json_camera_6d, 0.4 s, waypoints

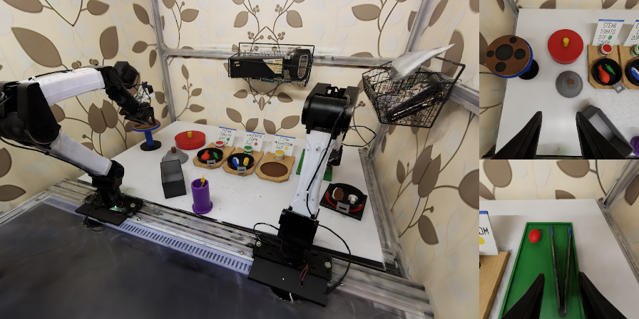R 353 -8 906, 31 11 94, 93 19 -33, 48. L -365 -149 871, 18 41 89, 94 18 -28, 51. Camera 533, 0 -85 -52
{"right": {"position": [0.353, -0.008, 0.906], "rotation": [0.212, -0.976, 0.043, 0.927, 0.186, -0.325], "gripper": 0.048}, "left": {"position": [-0.365, -0.149, 0.871], "rotation": [0.277, -0.893, 0.354, 0.943, 0.182, -0.279], "gripper": 0.051}}

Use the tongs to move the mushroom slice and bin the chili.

{"right": {"position": [0.357, -0.013, 0.912], "rotation": [0.191, -0.981, -0.021, 0.930, 0.188, -0.317], "gripper": 0.047}, "left": {"position": [-0.362, -0.141, 0.874], "rotation": [0.293, -0.885, 0.363, 0.934, 0.183, -0.307], "gripper": 0.052}}
